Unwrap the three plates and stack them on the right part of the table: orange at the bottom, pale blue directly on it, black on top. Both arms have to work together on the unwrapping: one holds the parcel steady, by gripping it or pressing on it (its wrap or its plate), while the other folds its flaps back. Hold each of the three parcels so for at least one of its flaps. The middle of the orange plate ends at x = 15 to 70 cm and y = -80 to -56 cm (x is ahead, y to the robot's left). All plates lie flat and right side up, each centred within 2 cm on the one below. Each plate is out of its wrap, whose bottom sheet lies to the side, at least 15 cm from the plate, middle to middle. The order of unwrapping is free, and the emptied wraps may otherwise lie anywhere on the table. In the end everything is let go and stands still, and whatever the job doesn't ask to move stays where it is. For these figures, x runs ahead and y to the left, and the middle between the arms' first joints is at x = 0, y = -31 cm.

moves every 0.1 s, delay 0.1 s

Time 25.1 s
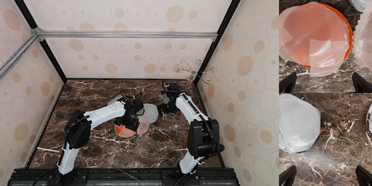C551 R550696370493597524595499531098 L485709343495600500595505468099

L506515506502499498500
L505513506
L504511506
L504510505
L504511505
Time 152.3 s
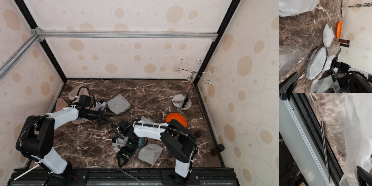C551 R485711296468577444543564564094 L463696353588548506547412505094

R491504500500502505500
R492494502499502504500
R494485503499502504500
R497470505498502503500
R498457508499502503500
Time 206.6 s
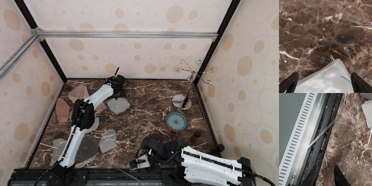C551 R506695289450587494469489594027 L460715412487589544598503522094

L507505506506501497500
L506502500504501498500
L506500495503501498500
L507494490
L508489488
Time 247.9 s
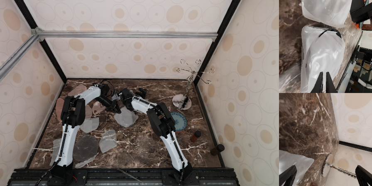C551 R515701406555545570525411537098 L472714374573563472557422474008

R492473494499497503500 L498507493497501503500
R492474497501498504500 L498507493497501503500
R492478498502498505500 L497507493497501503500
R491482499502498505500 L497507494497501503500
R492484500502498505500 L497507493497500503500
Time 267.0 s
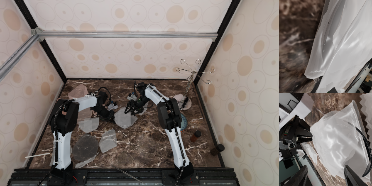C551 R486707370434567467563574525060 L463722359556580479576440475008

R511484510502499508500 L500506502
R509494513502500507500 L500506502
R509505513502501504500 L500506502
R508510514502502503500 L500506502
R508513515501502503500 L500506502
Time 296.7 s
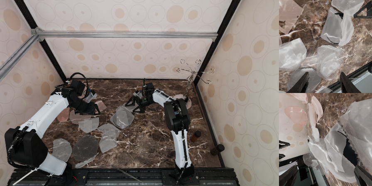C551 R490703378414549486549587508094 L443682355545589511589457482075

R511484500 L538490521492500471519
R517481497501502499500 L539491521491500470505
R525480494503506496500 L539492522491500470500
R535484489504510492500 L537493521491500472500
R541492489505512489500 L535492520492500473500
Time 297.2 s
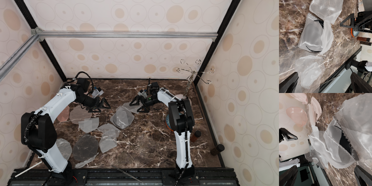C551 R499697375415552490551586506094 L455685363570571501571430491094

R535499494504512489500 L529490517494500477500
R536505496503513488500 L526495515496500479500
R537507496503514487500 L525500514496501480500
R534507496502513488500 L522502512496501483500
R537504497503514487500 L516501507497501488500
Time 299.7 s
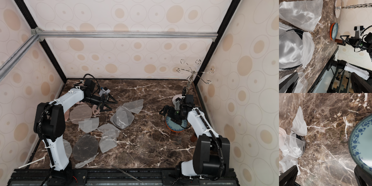C551 R548695360453580537582555484094 L466686370588547496547412500094

R504503503
R503504503
R503504503
R503503503
R502503502
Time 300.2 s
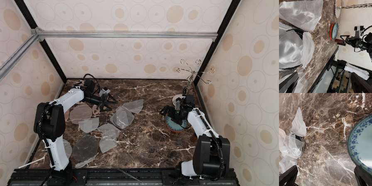C551 R549695361454580538582555483094 L466686370588547496547412500094

R501503502
R500502501
R500502500
R500502500
R500502500
hold
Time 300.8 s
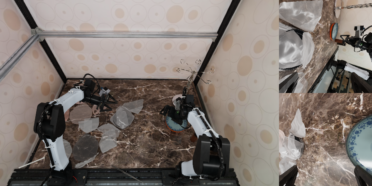C551 R549696361455581538582554483094 L466686370588547496547412499094

hold
hold
hold
L502511500500498501500
L505522500500497501500
L505529500500497501500
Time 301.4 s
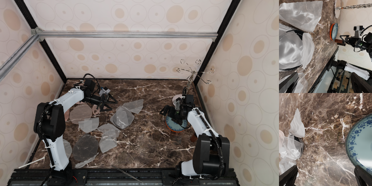C551 R549696361455581538582554482094 L466687370588547497547412499094

L503529500
L501521503
L500518503
L507513501
L513509500
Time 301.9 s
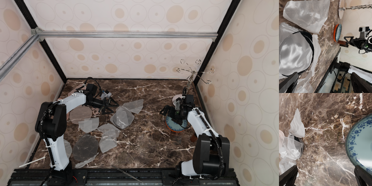C551 R549696361455581538582554482094 L467695370588547498547412499094

L524507499
L530506498
L521499499498498500500
L510492501498497500500
L503486500499496500500
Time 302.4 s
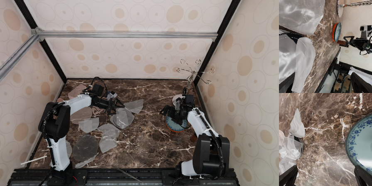C551 R549696361455581538582554482094 L477695369588547496547412498094

L503480499500496501500
L511471495501497500500
L517463491502497500500
L527459484503498499500
L533459481503498499500
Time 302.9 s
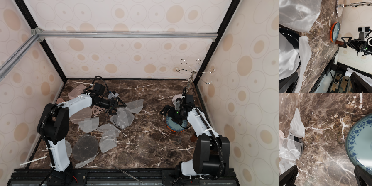C551 R549696361455581538582554482094 L480690366588548496548412502094

L535467480503497499500
L535476480501496500500
L525486487501496500500
L525491488501495500500
L527493487502495499500
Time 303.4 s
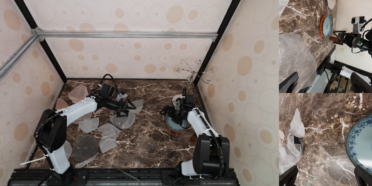C551 R549696361455581538582554482094 L495682357587548494548412500094

L522493489502495499500
L527494487503496498500
L529497488504495497500
L523497491504495497500
L525502490504495497500
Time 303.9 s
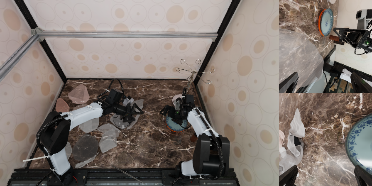C551 R549696361455581538582554482094 L507685349586550493550413502094

L526507493504495497500
L521508496503495497500
L522517495502496497500
L521526496502495498500
L517525498502495498500
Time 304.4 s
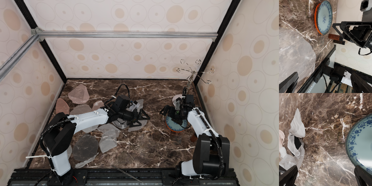C551 R549696361455581538582554482094 L516690344587549495549413501094

L516527497502496498500
L515525500503496497500
L512526502503496497500
L510526501503496497500
L504507503503496497500
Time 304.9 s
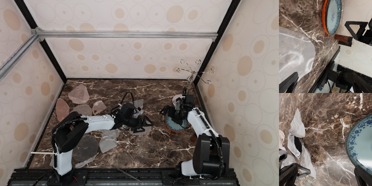C551 R549696361455581538582554482094 L521703341586550495550414502094

L501489506503496496500
L496469507503497496500
L492457507503497496500
L493458506503498496500
L496465507504498496500
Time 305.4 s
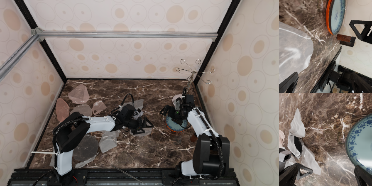C551 R549696361455581538582554482094 L520702340586550496551414502094

L498478506503498497500
L498487503502499498500
L498487503502499497500
L499486504503499497500
L499486504503499497500
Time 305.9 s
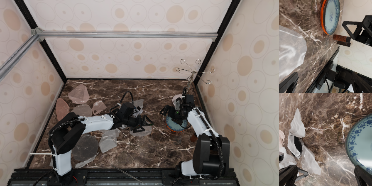C551 R549696361455581538582554482094 L520698341587550496550413502094

L499488504502499497500
L499492503
L500498501
hold
hold
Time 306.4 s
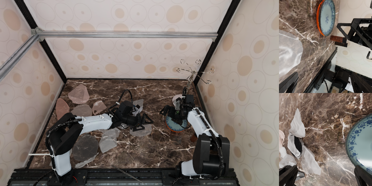C551 R549696361455581538582554482094 L520694342588548498548412501094

hold
L500502499
L500502499
L499503498
L499503498
L499503498
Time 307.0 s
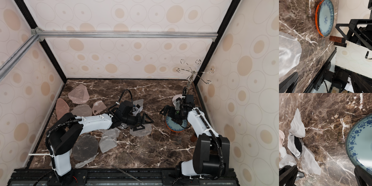C551 R549696361455581538582554482094 L520694342588547499547412500094

L500501499
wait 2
R485500502499498502500 L491490495500499500495
R471500504498495504500 L481479490499498500495
R474500505498496504500 L483480491499498500490
R468499506498495505500 L476480491498496500490
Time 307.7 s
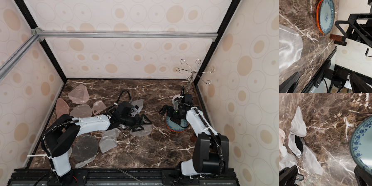C551 R544696362452581534582555485094 L516689340589546499546411501087

R465498507498496506500 L469490489496495502490
R456498509498495507500 L459496484494494504490
R466498507499496506500 L470497489495495503490
R467498507499497506500 L471496490495495502490
R465497508499496507500 L467499488494494503490
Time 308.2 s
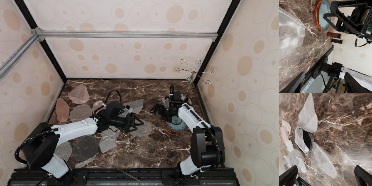C551 R532697363445579528579559488094 L506684335589545503545411505070

R456497509498495507500 L458501484493493504490
R465498507499496506500 L469500488494495503490
R466498507498496506500 L469500489494495503490
R464498507498496507500 L466505488493494503490
R456498509498494508500 L457507484492493504490
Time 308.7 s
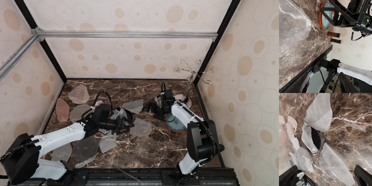C551 R519697366439576522576564491094 L493681331589546508545411511052

R464499505498495507500 L468504487493495503490
R465498505498496507500 L469504488493495503490
R463498506498496507500 L465508488491494503490
R454498508498494508500 L456511485490492504492
R463499505498495506500 L468508487491494504500
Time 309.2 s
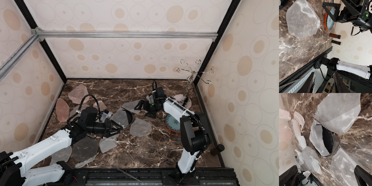C551 R505698369432572514572569494094 L479679327587546515543412519034

R465500504498495506500 L469509487491495504500
R465500504498496506500 L465513487489494504500
R457501506498494507500 L455515487489492504500
R466502503498495506500 L468513486491495503500
R472503502498496506500 L469515487490495503500
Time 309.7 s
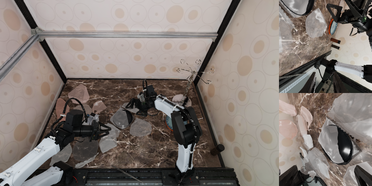C551 R489699371426567506567574498094 L462679326584548525540414532032

R477503502498497505500 L466519488488494503500
R474504504499497505500 L458520491487491503500
R478503502499497504500 L471516489490495503500
R485502499499498503500 L480522491490497502500
R492500499 L484525495490497501500
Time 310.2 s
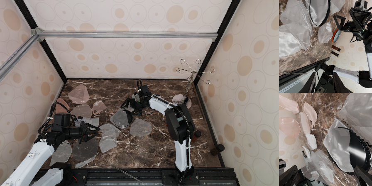C551 R483701372423564502564577497094 L450683325580552530537418544032

R494499500 L482527500490495501500
R494499500 L484525501491495501500
R495499500 L491517498494498500500
R495500500 L496515497496500500500
R496501499 L499514498497501500500
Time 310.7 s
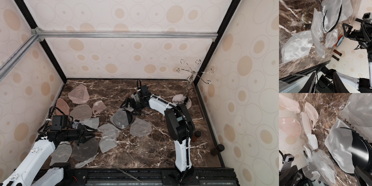C551 R482700372422563502563578497094 L444690327577555532534422553032

R498501499 L499515499497501500500
L499513500
L499512501498500500500
L499512501
L499512501
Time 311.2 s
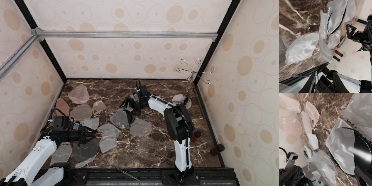C551 R481700372422562502562578498094 L444694327577556532534423555032

L499510500
L499507500
L499505499
L499505499
L499505498
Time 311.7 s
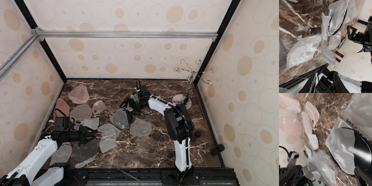C551 R481700372422562502562578498094 L444696328577556532533423554032

L499505497
L500504497
L500502497
L501502497
L500501497
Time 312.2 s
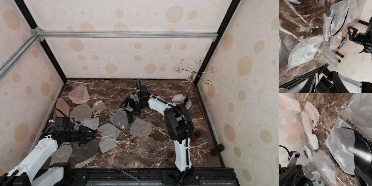C551 R481700372422562502562578498094 L444697328577556531534423555032

L500501498
hold
hold
hold
hold
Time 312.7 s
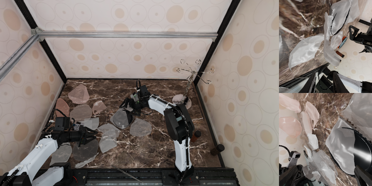C551 R481700372422562502562578498094 L444697327577556530534424556032

L506503501500498500500
L510506503
L512507505
L508503509502497501500
L505501513503496501500
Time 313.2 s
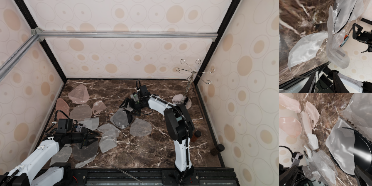C551 R481700372422562502562578498094 L447700326578556528533425557032

L504502513503496501500
L505504511502496501500
L506505510502497501500
L505503511502497502500
L504502511503497502500
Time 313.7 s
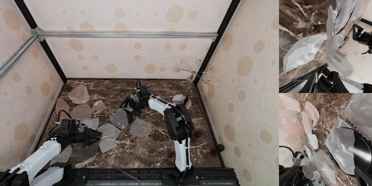C551 R481701372422563502563578498094 L449701327578556529532425557032

L502500511503497501495
L501500509503497501495
L500500508502497501490
L500500506502497502490
L500500506502498502490
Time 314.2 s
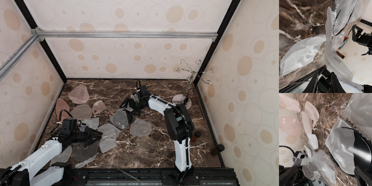C551 R481701372422563502563578498094 L450702328578555530532424557020

L500500506502498502490
L499499505502498501491
L500499504501498501493
L500500502501499500495
L500499501500500500495
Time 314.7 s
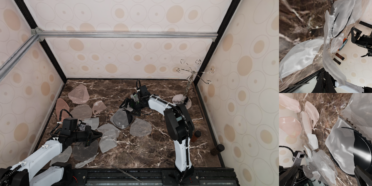C551 R481701372422563502563578498094 L450702330576556532532424557004

hold
hold
hold
L500499500500500500505
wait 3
R499504502500507500500
R497509503500515500500
R496510505501521500500
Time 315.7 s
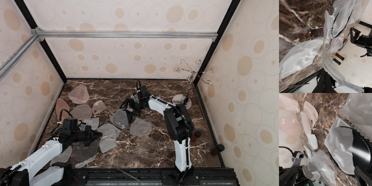C551 R482703371423563502563577495094 L450702330576556532532424556003

R492502512504525502500
R491493519507519503500
R493490522508514504500
R495490520508509504500
R496495514506506503500
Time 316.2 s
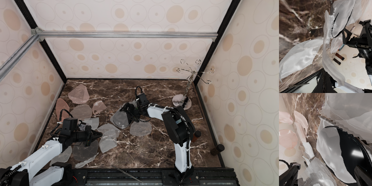C551 R481710370426565516562576482094 L450702330576556532532424556003

R497498510504504502500
R497499509504503502500
R497503508503502501500
R498504507502502501500
R498504506
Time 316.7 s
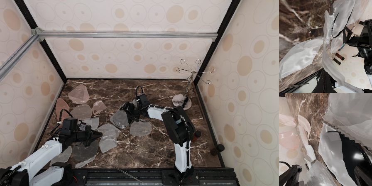C551 R481709372425563520560578483094 L450702330576556532532424557003

R498504506
R499505505
R499505505
R499505505
R499505504
